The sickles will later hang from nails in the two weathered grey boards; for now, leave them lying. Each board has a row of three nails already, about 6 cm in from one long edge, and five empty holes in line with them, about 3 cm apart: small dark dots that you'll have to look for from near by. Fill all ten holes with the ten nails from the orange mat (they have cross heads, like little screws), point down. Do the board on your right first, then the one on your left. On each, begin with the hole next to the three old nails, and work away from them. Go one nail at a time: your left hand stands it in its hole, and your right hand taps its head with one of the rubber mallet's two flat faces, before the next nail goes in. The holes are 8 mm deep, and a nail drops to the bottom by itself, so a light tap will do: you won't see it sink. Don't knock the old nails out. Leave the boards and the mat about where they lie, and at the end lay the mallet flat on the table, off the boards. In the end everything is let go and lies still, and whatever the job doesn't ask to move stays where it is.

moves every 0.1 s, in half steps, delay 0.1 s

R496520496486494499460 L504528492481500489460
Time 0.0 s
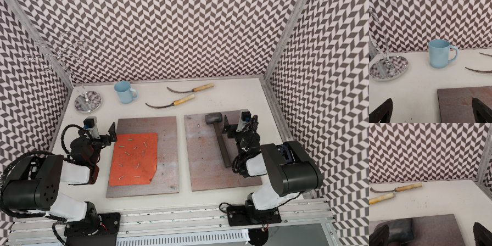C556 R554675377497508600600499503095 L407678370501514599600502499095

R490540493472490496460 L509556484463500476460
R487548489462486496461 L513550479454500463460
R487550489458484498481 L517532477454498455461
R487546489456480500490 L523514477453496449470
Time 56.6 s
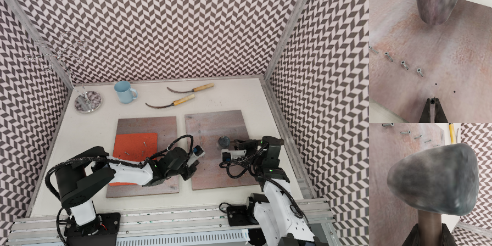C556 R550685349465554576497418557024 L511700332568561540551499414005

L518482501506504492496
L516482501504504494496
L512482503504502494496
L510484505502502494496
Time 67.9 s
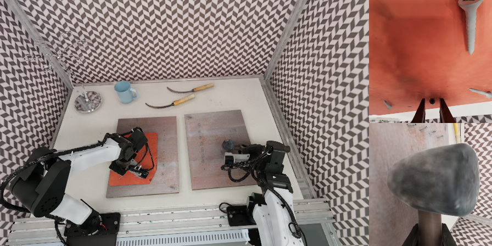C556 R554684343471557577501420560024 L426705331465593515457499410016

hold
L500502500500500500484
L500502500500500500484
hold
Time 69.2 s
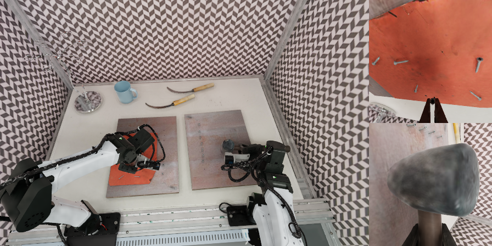C556 R554684343471557577501420560024 L445693331487594530482528406005

L659438531531452406496
L665436531528454399496
L667436529520458395496
L667436525514462393496
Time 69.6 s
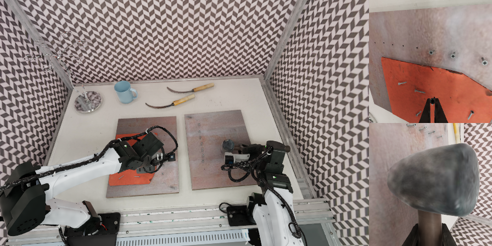C556 R554684343471557577501420560024 L467690333516589542515540409005

L669434523506468390496
L671434522502472388496
L667448519494478393496
L659454517490484397496
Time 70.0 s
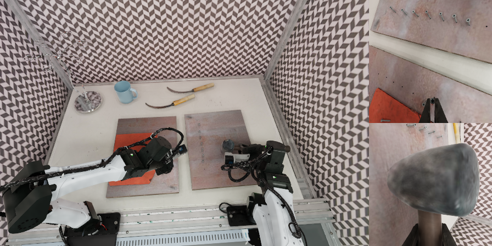C556 R554684343471557577501420560024 L488689334546576546544526414005

L646472508491492413496
L634486495492500425496
L614498474497510446496
L596502461500514460496
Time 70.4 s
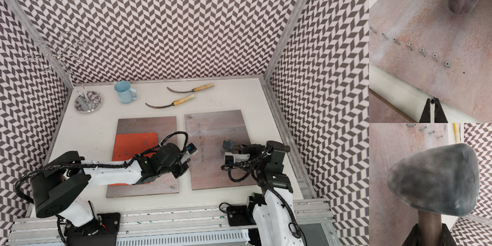C556 R554684343471557577501420560024 L504697331564566541551504414005

L576494464504514470496
L562490471505512476496
L543480488505508482496
L526480495505504486496
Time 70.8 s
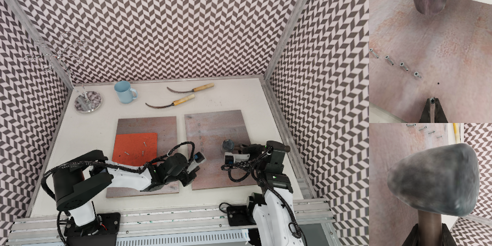C556 R554684343471557577501420560024 L512701325571561536545500411005

L518480501505502490496
L516480501503502490496
L516480501505502490496
L516480501505502490496
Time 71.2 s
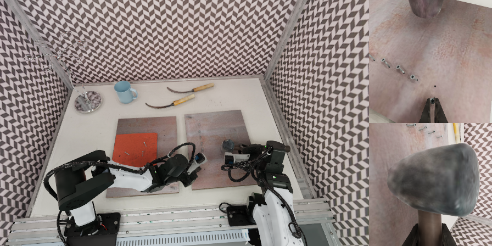C556 R554684343471557577501420560024 L513701325571560536545500411005

L514480501504502492496
L512482503502502492496
L510484505502502494496
L508486504
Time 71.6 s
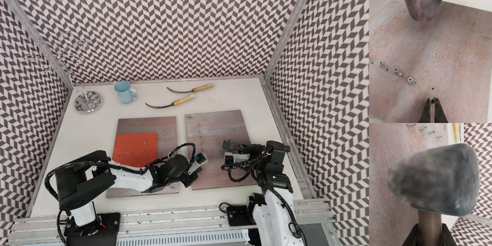C556 R554684343471557577501420560024 L514700325573558536544500410005

L504490504
L504492504
L504492504
L502494504
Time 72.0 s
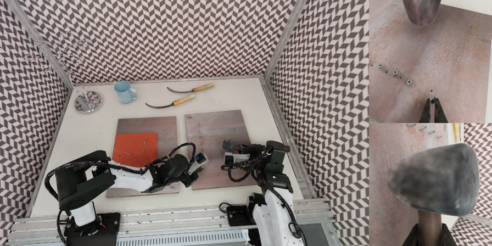C556 R554684343471557577501420560024 L515699325574557536544499410005

L502494504
L502494502
L504494502
L502496500
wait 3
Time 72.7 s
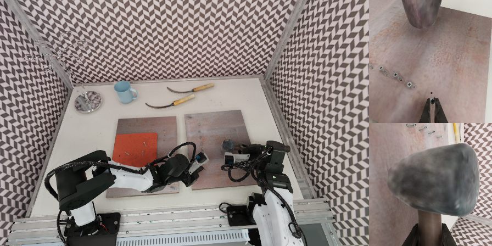C556 R554684343471557577501420560024 L515698325574557536544499410005

L506502504
L512504507
L518506509
L516516507
L508524504
L502524502
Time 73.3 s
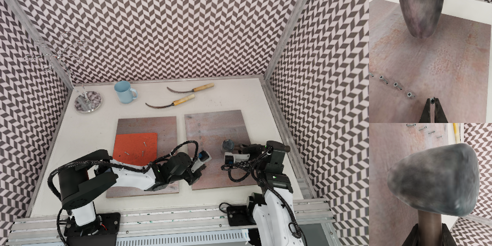C556 R554684343471557577501420560024 L518697327575556536544499410005

L500518500
L500514500
L500514500
L500514500
L500512500
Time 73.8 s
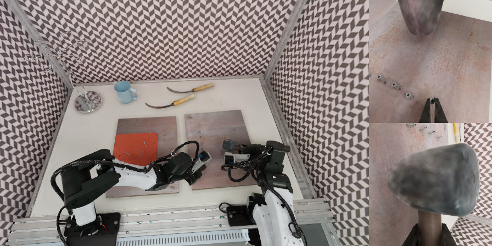C556 R554684343471557577501420560024 L518699327574557536544500410005

L500506500
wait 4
L500504500498498500496
L500506500
L500508500
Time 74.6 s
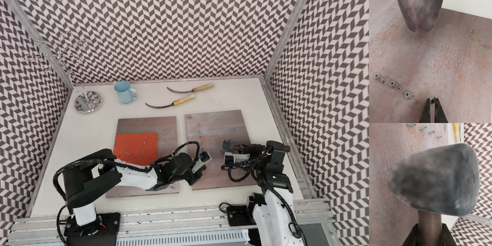C556 R554684343471557577501420560024 L518700327574557536544500410005

L500508500498498500496
L502506500
L500506500498498502496
L500508500
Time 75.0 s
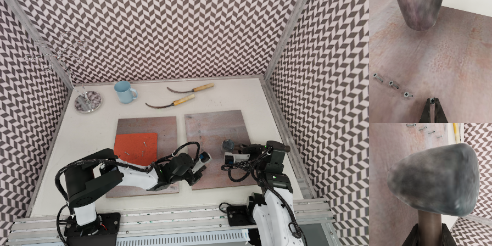C556 R554684343471557577501420560024 L518701327574557536544500410005

L498510500
L498512500
L498514500
L498516500
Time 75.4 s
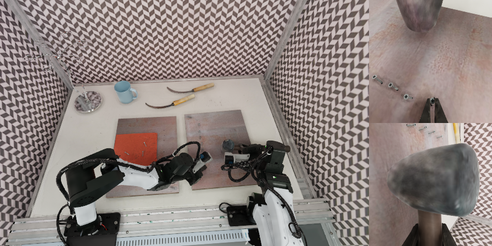C556 R554684343471557577501420560024 L519701327574557536544500410005

L498518502496498504496
L498516502496498504496
L496516500496498504496
L496512498
L496506498
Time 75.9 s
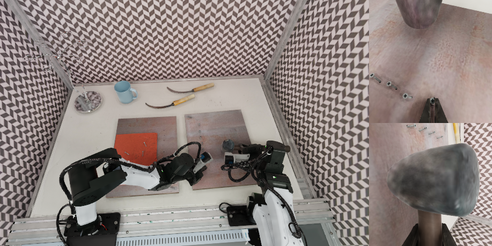C556 R554684343471557577501420560024 L519702327573558535544500410005

L496506498
L496506498
L496506498
L498506498
L498506498
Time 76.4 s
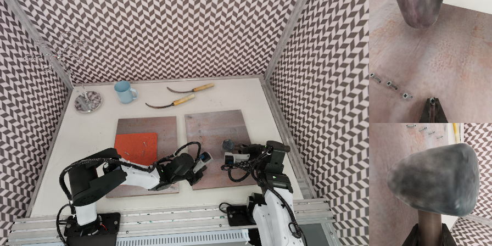C556 R554684343471557577501420560024 L519702327573558535544499410005

L496506498
L496504500
L498504500
L498504498
L498504498
L498504498
L496504500500500502514
L498504500500500502512
